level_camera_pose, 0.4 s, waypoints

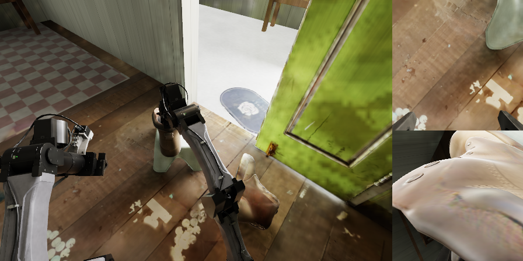R -116 506 549, -36 58 73, 13 81 -58, 15. L -340 537 323, -2 88 48, 100 1 2, 92. Camera 859, 1 75 67, 100 -1 0
R471627387464558573513581442015 L415634331498588548600501502092

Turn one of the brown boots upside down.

R471618386461551576512585449000 L408636330492588546597495525092
